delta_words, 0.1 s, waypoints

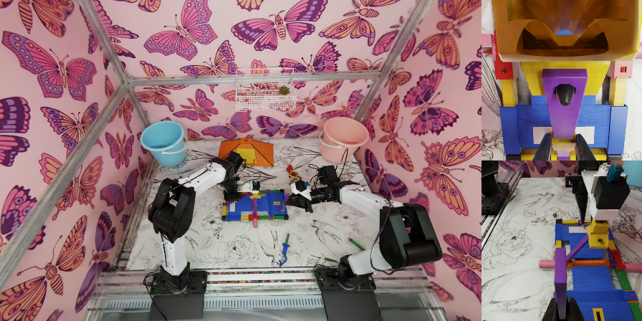R 171 726 373, -92 39 0, 0 -1 100, 8. L -26 795 430, 27 96 0, 0 0 -100, 18. Camera 872, -1 78 63, 100 2 0

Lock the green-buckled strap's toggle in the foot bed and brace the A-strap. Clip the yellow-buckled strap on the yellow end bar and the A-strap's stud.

R near 1 tipaway 0 close 8 L left 2 up 2 tipaway 0 open 15
